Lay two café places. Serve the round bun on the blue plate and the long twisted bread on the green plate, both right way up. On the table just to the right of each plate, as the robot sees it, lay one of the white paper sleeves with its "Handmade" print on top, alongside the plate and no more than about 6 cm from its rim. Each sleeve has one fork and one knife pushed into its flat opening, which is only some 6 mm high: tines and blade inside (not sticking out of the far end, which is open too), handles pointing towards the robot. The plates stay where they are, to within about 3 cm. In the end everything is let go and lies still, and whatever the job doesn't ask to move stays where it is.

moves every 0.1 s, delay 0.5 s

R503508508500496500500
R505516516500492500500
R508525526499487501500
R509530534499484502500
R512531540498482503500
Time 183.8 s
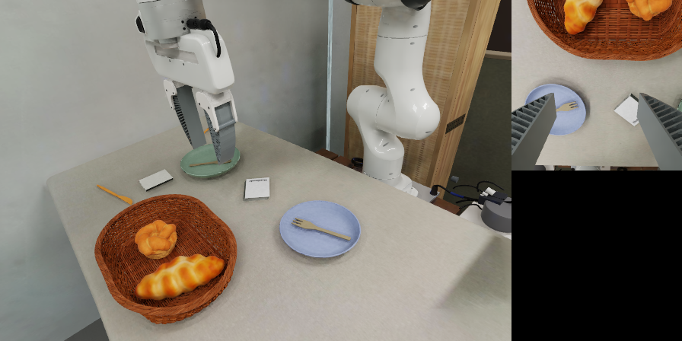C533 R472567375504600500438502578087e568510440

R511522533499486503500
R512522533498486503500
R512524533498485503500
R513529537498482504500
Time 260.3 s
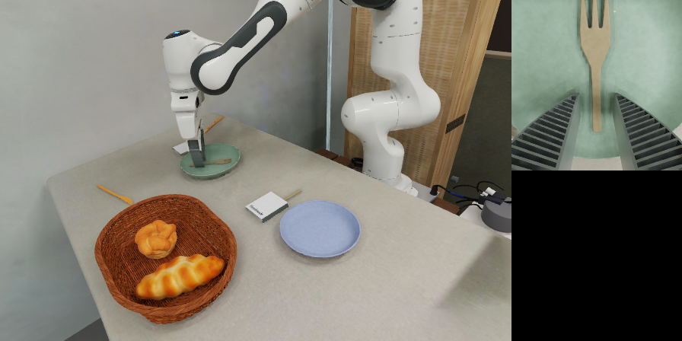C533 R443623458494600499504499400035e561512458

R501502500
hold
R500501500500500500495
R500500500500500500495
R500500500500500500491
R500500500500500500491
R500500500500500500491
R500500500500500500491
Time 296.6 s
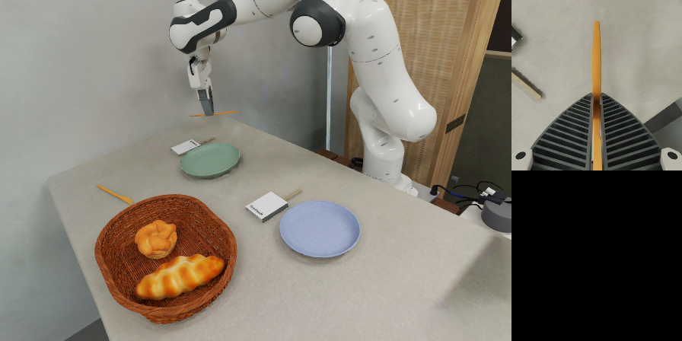C533 R446611524501600501510499600007e538521449

R502503493500529500500
R502503494500529500500
R502503494500530500500
R503504495501530500500
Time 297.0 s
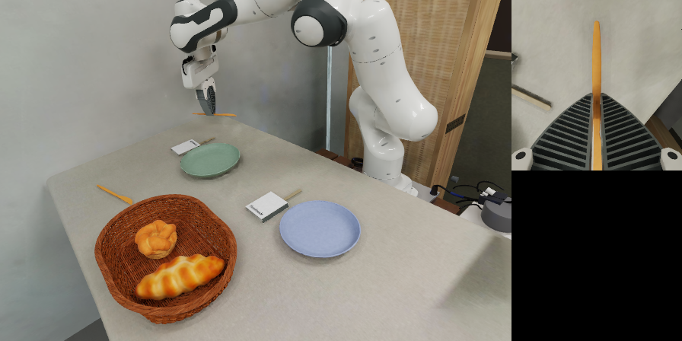C533 R446610523501600500538500592007e539521448

R502504495501530500500
R502504495501529500500
R501504496501529500500
R502504496501530500500
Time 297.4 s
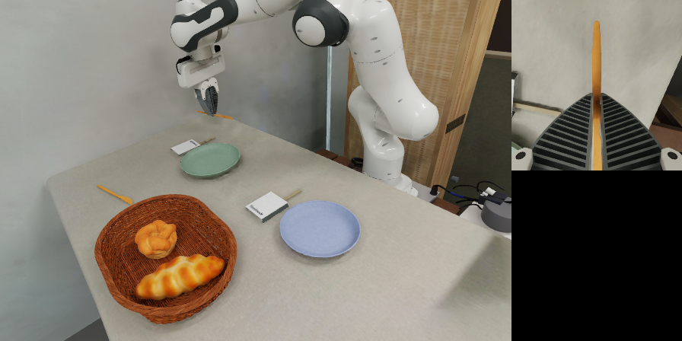C533 R448610521501600500563500578007e540520446

R502505496501530500500
R502505496502530500500
R501505496502529500500
R501504497502529500500
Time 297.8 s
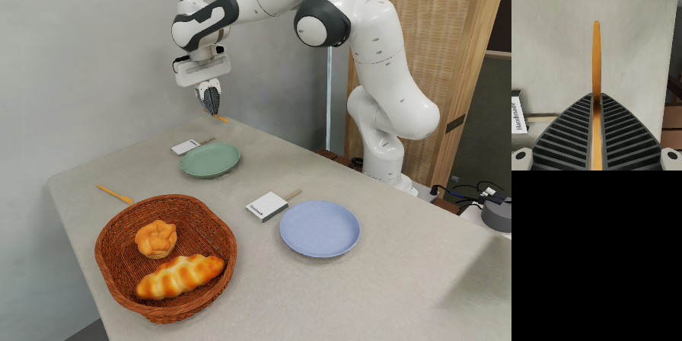C533 R449610520501600499582500557007e540520445

R501504497502530500500
R501504498502530500500
R501504498502530500500
R501505498502530500500
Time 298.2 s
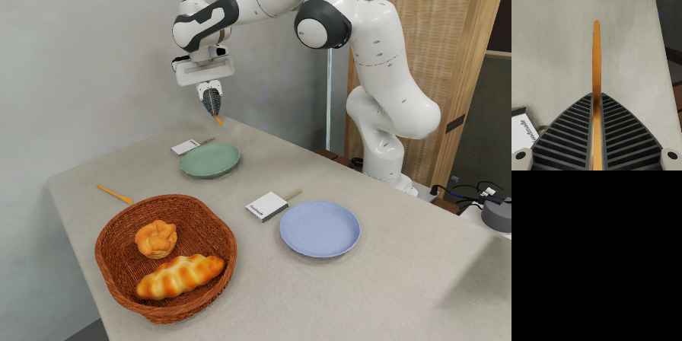C533 R450610519501600499595500530007e540520443

R501505497502530500500
R501505497502529500500
R501504497502529500500
R501504497502530500500
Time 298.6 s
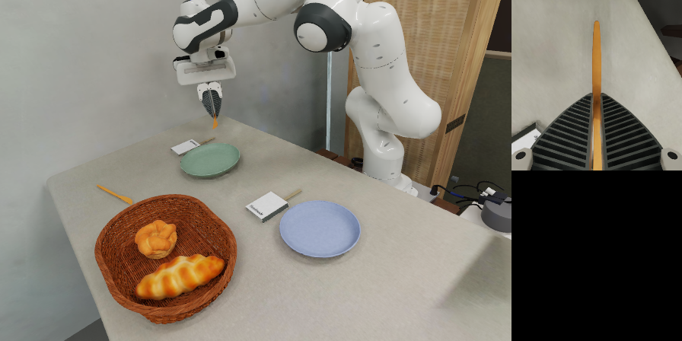C533 R451611519500600499600500502007e539521440

R501504498502530500500
R501504498502530500500
R501505498502530500500
R500503498502521500500
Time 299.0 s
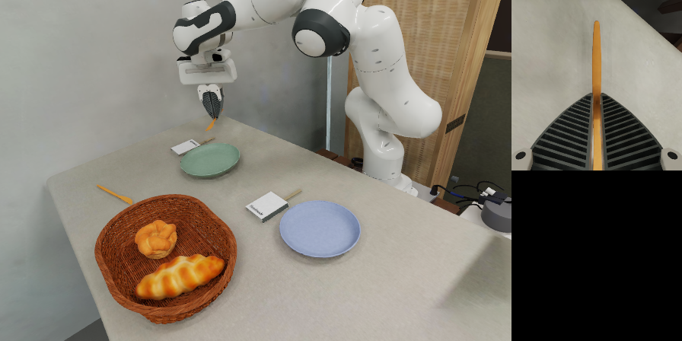C533 R452613518500600499596499473007e538522437

R500502498502513500500
R499500499502507500500
R498499499501504501500
R498498498501503501500
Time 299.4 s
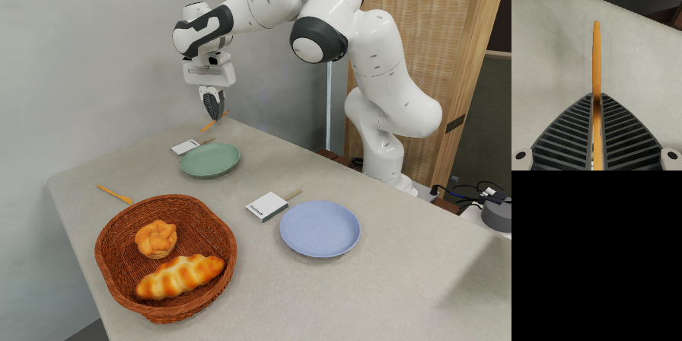C533 R452614518501600499584499447007e536524434

R498498498
R498498498
R498498498
R498498498
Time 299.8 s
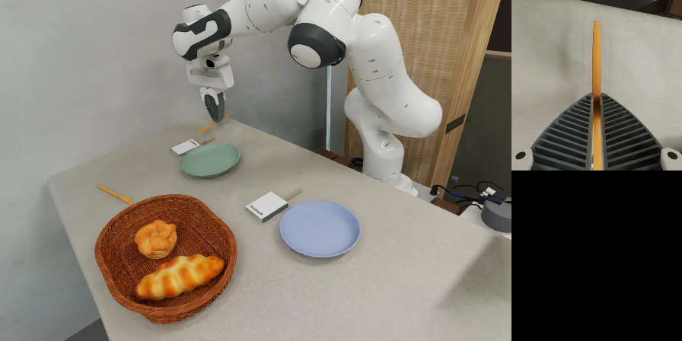C533 R453615518502600499577498436007e535525433

R498499498
hold
hold
hold
hold
